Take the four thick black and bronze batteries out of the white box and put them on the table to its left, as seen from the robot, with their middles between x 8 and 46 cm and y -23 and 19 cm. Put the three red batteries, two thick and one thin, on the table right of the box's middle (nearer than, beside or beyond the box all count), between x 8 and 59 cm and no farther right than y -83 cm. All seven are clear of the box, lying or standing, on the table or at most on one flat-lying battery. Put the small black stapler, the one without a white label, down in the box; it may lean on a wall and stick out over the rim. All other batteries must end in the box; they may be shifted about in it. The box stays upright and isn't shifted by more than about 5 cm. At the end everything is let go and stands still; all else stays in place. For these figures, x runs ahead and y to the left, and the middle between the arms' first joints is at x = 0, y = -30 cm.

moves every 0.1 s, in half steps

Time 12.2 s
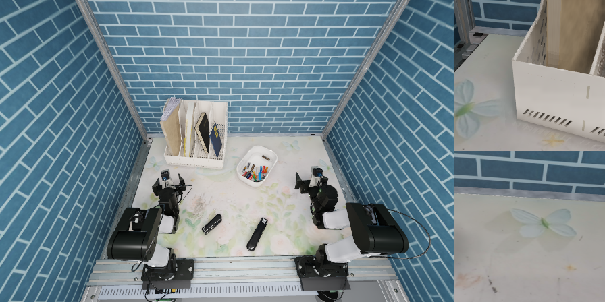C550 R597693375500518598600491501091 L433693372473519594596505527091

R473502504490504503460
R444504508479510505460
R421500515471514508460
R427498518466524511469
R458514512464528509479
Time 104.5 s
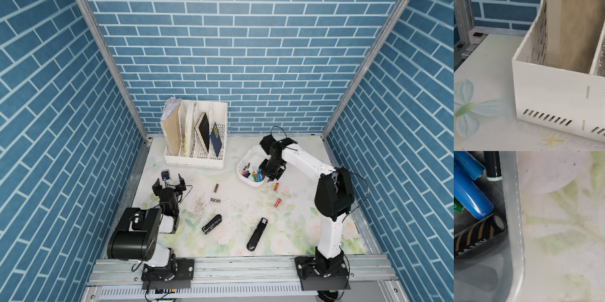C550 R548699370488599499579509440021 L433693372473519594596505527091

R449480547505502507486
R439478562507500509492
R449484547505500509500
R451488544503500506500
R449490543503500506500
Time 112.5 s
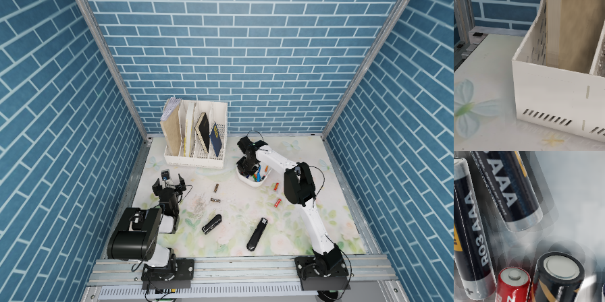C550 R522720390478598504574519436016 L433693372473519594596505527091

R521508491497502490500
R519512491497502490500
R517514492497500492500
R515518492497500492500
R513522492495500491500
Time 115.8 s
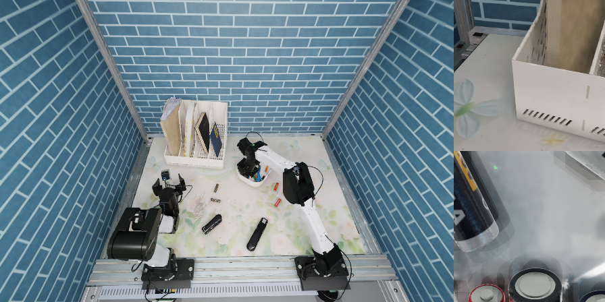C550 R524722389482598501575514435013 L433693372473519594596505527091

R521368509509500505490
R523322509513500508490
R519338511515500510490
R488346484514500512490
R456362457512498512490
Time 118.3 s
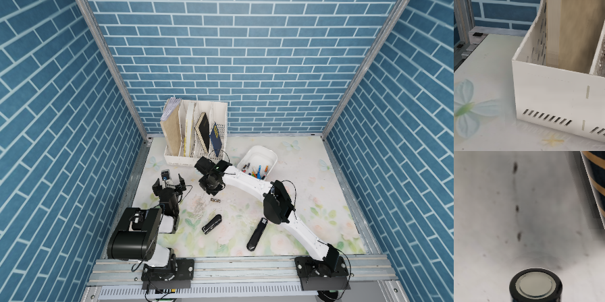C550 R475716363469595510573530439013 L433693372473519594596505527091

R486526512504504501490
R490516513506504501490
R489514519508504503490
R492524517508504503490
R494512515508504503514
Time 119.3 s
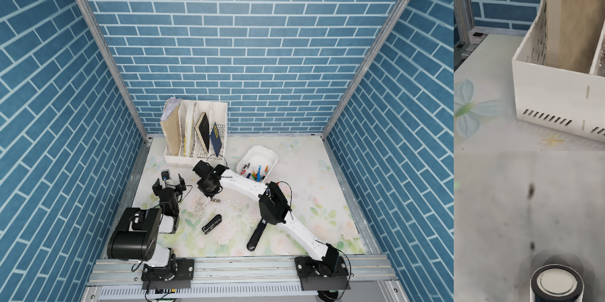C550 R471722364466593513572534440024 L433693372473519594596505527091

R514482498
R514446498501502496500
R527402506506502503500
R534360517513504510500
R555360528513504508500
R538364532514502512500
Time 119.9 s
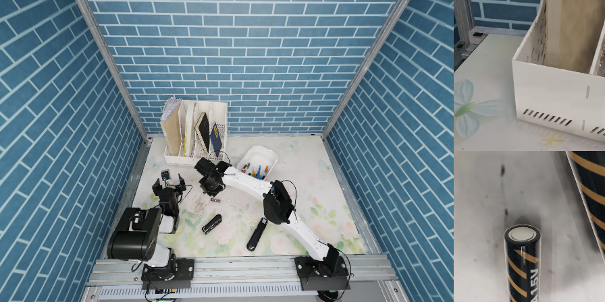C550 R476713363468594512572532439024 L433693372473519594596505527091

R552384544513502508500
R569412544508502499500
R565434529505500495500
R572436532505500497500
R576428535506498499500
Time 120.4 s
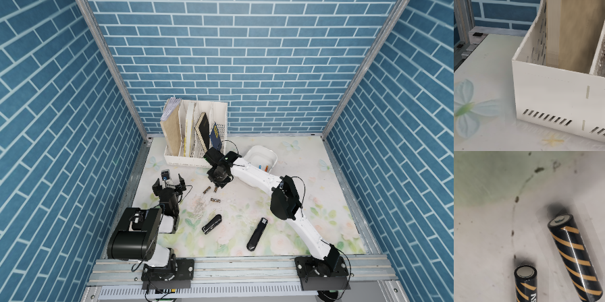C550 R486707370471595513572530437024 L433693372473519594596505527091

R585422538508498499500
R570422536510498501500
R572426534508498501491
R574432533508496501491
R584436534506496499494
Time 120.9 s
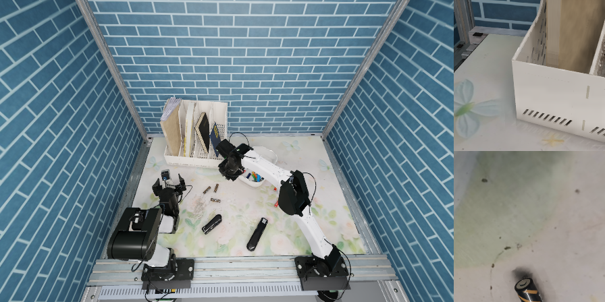C550 R499704377475596513572528437016 L433693372473519594596505527091

R569436526506496501500
R572436532506496501500
R574440531506496499500
R584442534506496497500
R569440526506496499500
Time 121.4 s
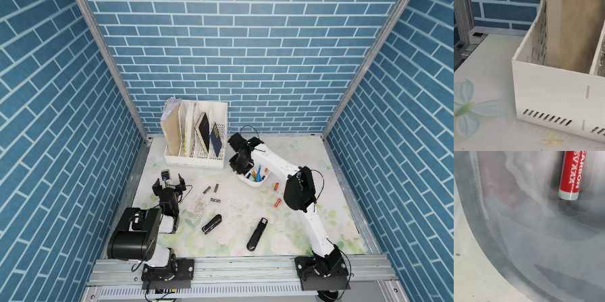C550 R514703384480597512573523436015 L433693372473519594596505527091

R555462524508496501500
R540478520508496503500
R530490518510496503500
R521488523511496506500
R514480526513496506500
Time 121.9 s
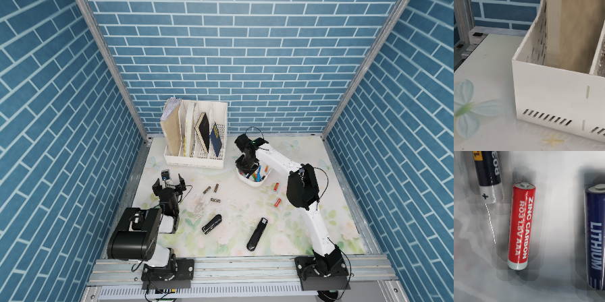C550 R522710386483598509574519436015 L433693372473519594596505527091

R510474528513498508500
R505476523513498508500
R504480517511498506500
R502482512509498505500
R500478516509500505500
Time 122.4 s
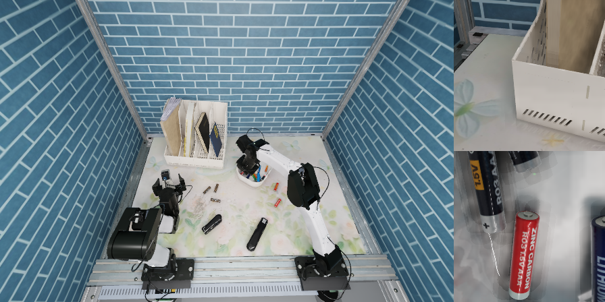C550 R522712388482598511575521437015 L433693372473519594596505527091

R502482516509500505500
R502484514509500505500
R505484511507500505500
R505480511507500505500
R504472513507500505500
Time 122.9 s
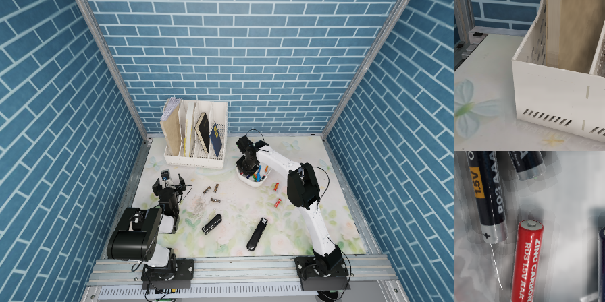C550 R522714389481598512575522437015 L433693372473519594596505527091

R503470510507500505500
R505470511508500503500
R505470511508500503500
R505470511508500503500
R505470511506500503500
R505470511506500503500
R505470511506500503500
R505470509506500503500
R505470511506500503500
R503472508506500503500
R501472508505500505500
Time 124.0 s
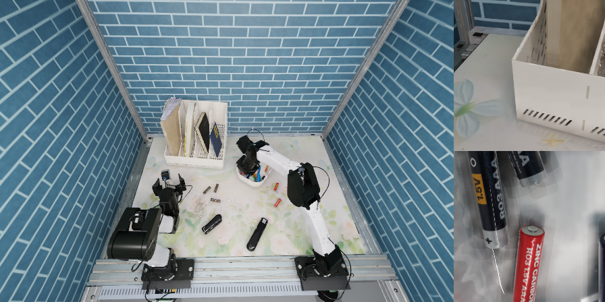C550 R522714389481597512574522437015 L433693372473519594596505527091

R501472506505500505500
R501472506506500503500
R501472506506500503500
R501472506506500503500
R501472506505500505500
R501472506506500503500
R499472506506500503500
R499472506506500503500
R499472506505500505500
R499472506505500505500
R499472506506500503500
R498474512508504503505
R499474518508510503505
R499474524510514503500
R500476530512518504500
R500480526510516503500
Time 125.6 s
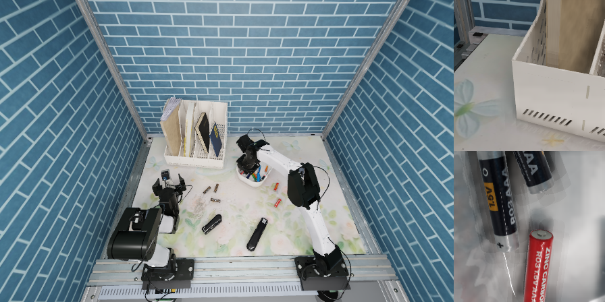C550 R522713391481597514572524435019 L433693372473519594596505527091

R503490525508516501500
R503494525508516501500
R502500527506518501500
R503504523506516501500
R506510517504512499500
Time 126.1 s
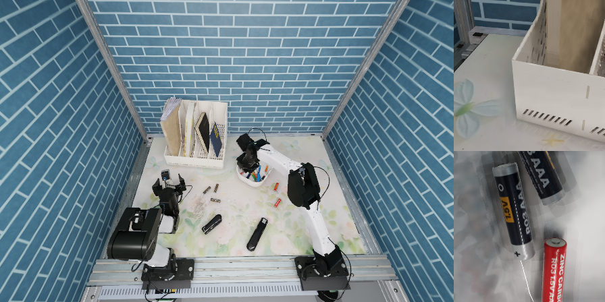C550 R522711393481596518567526431019 L433693372473519594596505527091

R507520511501508496500
R509528505499506496500
R510532503499506496500
R510536501497506495500
R512538500497506495500
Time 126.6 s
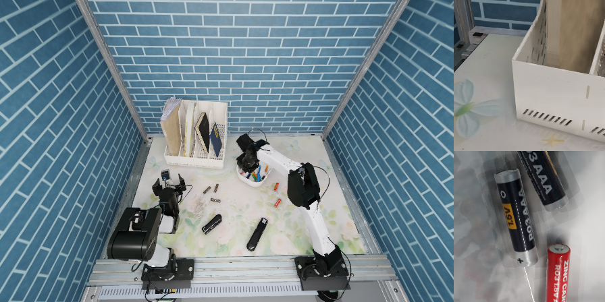C550 R522712393481596519566527430019 L433693372473519594596505527091

R512542500497504495500
R510546499497504495500
R510542501497504495500
R508542501499504496500
R510544499499504496500
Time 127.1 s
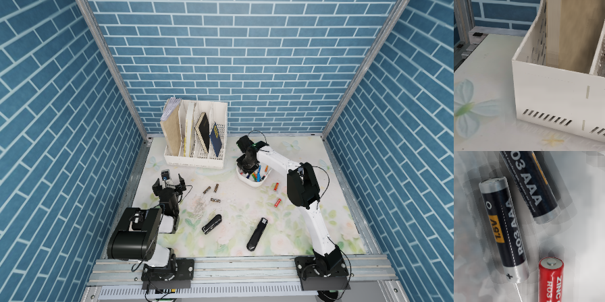C550 R522716393481597518566526430019 L433693372473519594596505527091

R510544499497504495500
R508536501501504496500
R508528503
R508530501502504498500
R508526501
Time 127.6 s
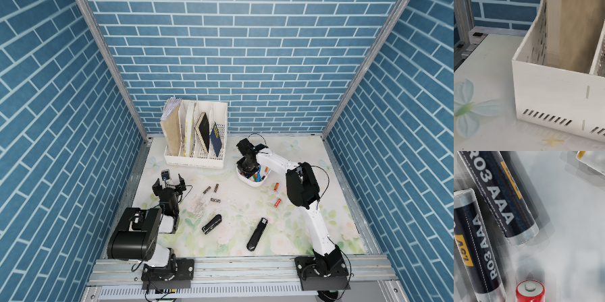C550 R523720392482597518566525429019 L433693372473519594596505527091

R508524501
R508522503504504501500
R506520499
R506520497
R507526495
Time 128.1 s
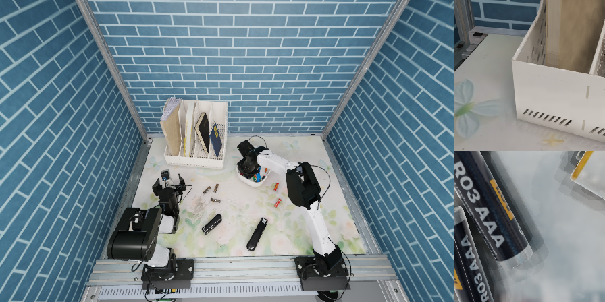C550 R523721393481596520566528430019 L433693372473519594596505527091

R507532493
R507534493
R500500500500500500500
hold
hold
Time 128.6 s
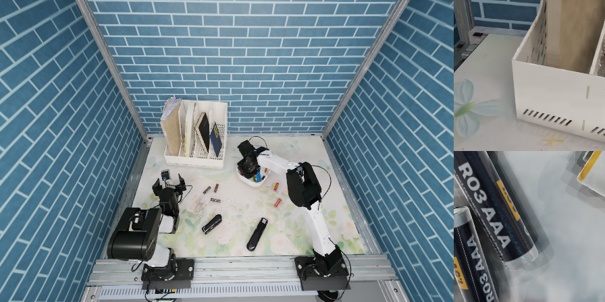C550 R523721393480596521565529430019 L433693372473519594596505527091

hold
R500502498500500500481
R500500500500500500481
R500500500500500500491
R500502500500500500492
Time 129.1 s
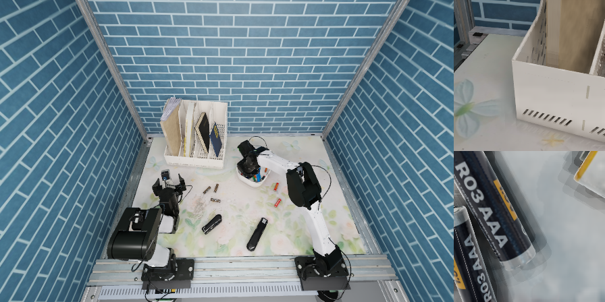C550 R523721393480596521565529430009 L433693372473519594596505527091

R500500500500500500491
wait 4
R504456499502498502491
R510410499504498503491
R519366493504494503491
R528328490508494503491
R523356491507494505491
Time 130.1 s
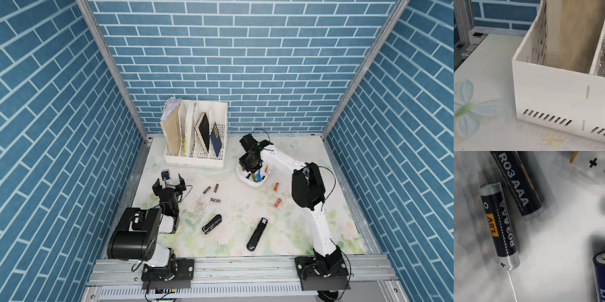C550 R526707393480596521566529431010 L433693372473519594596505527091

R540392475502488500491
R554436459495480495491
R552464459491480493491
R565478457491472491491
R571484455495464491491
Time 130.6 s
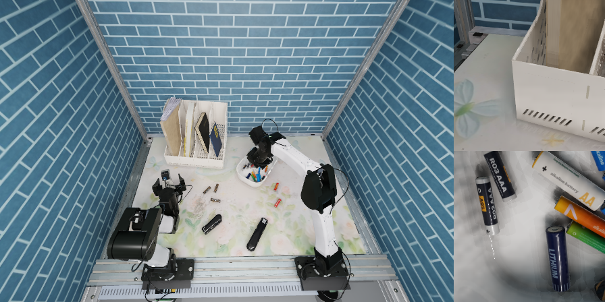C550 R535697388481597517574525437010 L433693372473519594596505527091

R565488457495464493491
R568490459497462494491
R568490463499460494491
R566496459499460494491
R570492459499458494491
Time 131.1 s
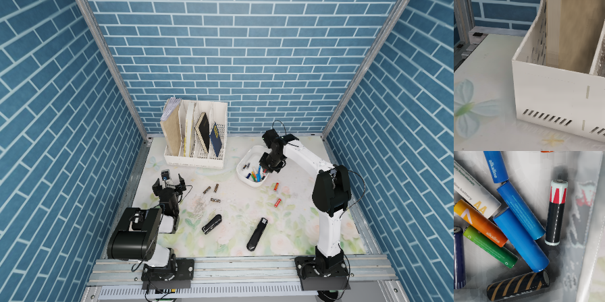C550 R550699381485599508586517452010 L433693372473519594596505527091

R573490458499456496491
R570488459499458496491
R573492458499456496491
R573498456499454494491
R562500458499458494491
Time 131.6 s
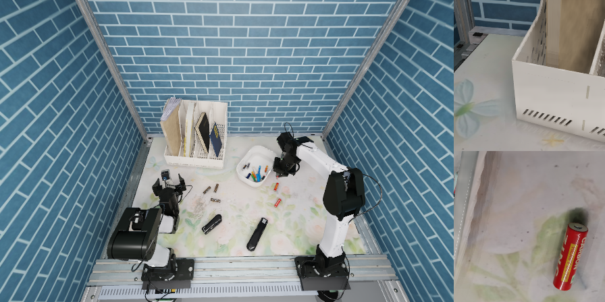C550 R565700374488599502595512473010 L433693372473519594596505527091

R558514462499456494491
R558528464499454494491
R544526472499464494491
R532540484503470496491
R519552497506476497491
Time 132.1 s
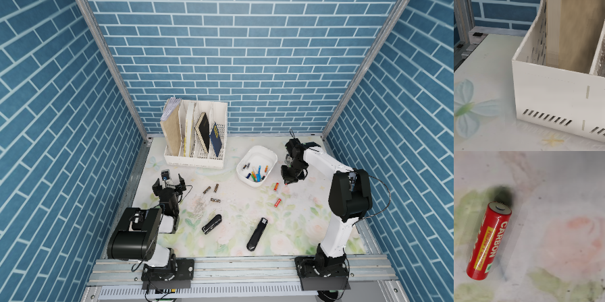C550 R575706368491599496599509492009 L433693372473519594596505527091

R517570494506480497491
R512570500506484497491
R509568507506488499491
R504562513506492499491
R503562508502494498491
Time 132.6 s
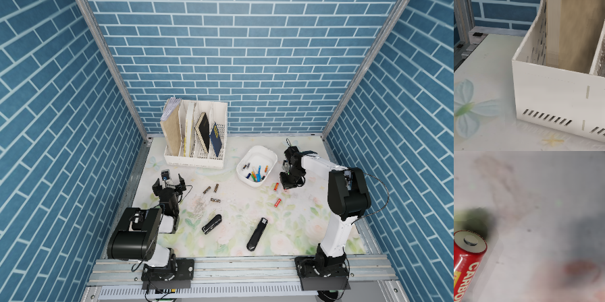C550 R576718367492600497600508501010 L433693372473519594596505527091

R504546503500496500514
R502530500500498500511
R502518498500498500509
R503514494
R503514492
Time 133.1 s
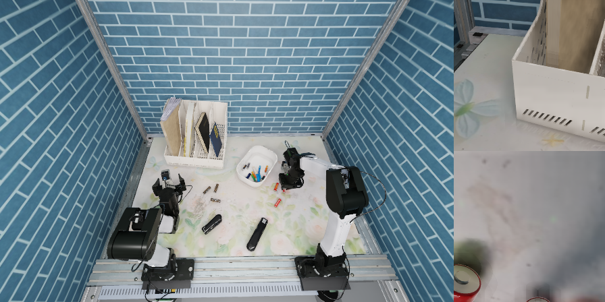C550 R576720368492600498600508502020 L433693372473519594596505527091

R503514490
R503478490496496499500
R503442490498494500500
R494402497497480504500
R485372504501470506500
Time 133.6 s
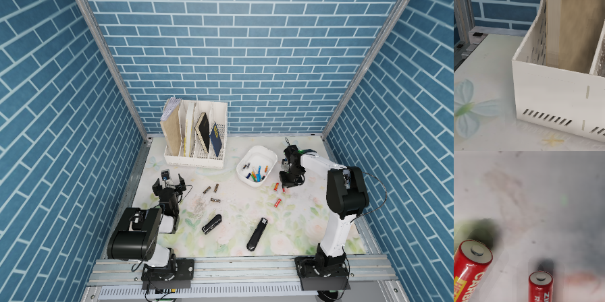C550 R576716368493600496600508505020 L433693372473519594596505527091

R475382503503460508500
R469412492501456508500
R466448481497450510500
R458466484496444512500
R452474493498442512500
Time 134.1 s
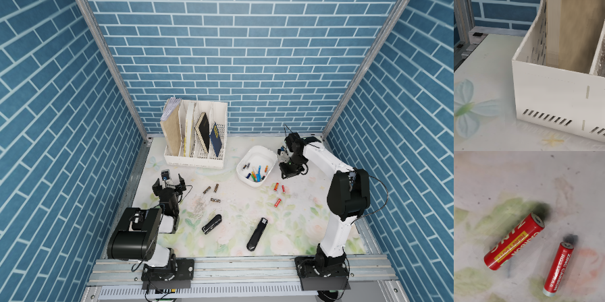C550 R572698372489599499594510533020 L433693372473519594596505527091

R449484501500440512500
R445496504500440512500
R441504504498438512500
R438506507498438514500
R436504509500438514500
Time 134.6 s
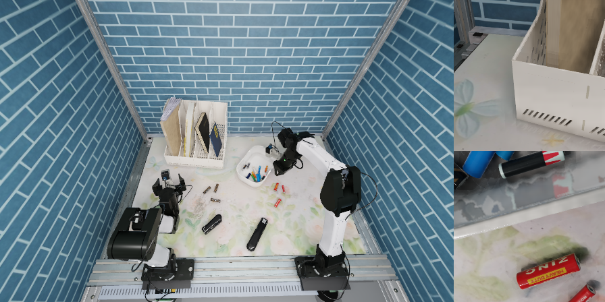C550 R564696376485599498575512565020 L433693372473519594596505527091

R436504509500438514500
R437502505500440514500
R437504505500440514500
R437504503500440514500
R439510502498438514500
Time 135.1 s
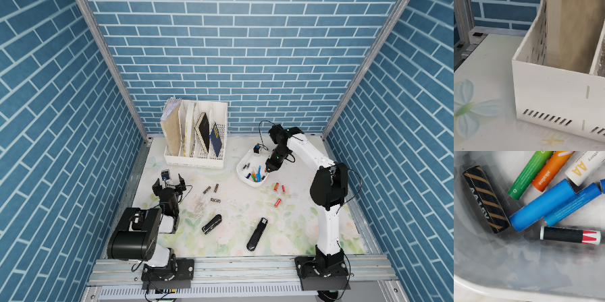C550 R554696380481598497547512587020 L433693372473519594596505527091

R441512500498438514500
R449520493498438514500
R453524487496438514500
R456538482489452509500
R458544480483464504500
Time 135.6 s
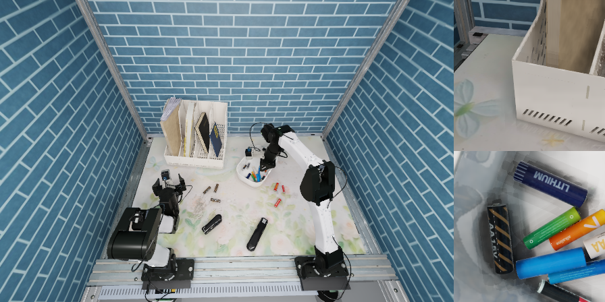C550 R546699383478597492515511598020 L433693372473519594596505527091

R463550475478476501500
R472542472478484501500
R482534471480488501500
R488526472482492501500
R488524474484494502500
